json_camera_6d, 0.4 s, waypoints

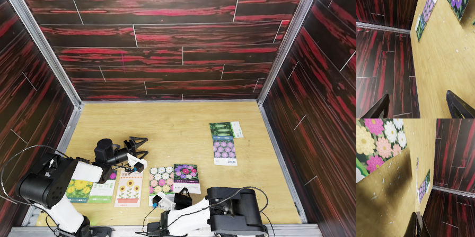R 29 297 787, 17 -44 88, 8 -89 -46, 3. L -150 129 879, 83 -28 48, -6 82 57, 78. Camera 883, -1 -63 -77
{"right": {"position": [0.029, 0.297, 0.787], "rotation": [-0.981, -0.153, 0.116, 0.085, -0.886, -0.456], "gripper": 0.003}, "left": {"position": [-0.150, 0.129, 0.879], "rotation": [0.555, 0.506, -0.660, -0.061, 0.816, 0.575], "gripper": 0.078}}

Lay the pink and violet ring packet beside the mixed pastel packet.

{"right": {"position": [0.040, 0.305, 0.799], "rotation": [-0.983, -0.128, 0.134, 0.045, -0.867, -0.497], "gripper": 0.000}, "left": {"position": [-0.150, 0.129, 0.879], "rotation": [0.556, 0.505, -0.660, -0.060, 0.816, 0.575], "gripper": 0.079}}
